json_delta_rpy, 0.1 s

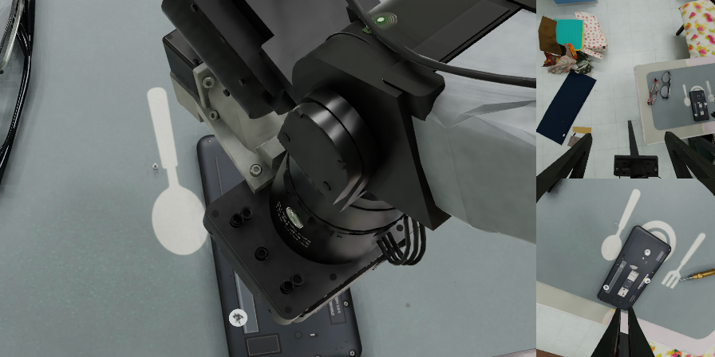R 258 -68 71, 15 6 -99, 59 -81 4, 11. L 278 311 308, 47 1 -88, 3 -100 1, 92. Camera 6 1 682, 43 -8 -90, -4 -100 7

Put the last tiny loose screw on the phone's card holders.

{"right": {"position": {"x": 6.7, "y": 5.0, "z": 3.0}, "rotation": {"roll": 0.4, "pitch": -0.3, "yaw": 0.1}, "grip": 0.11}}
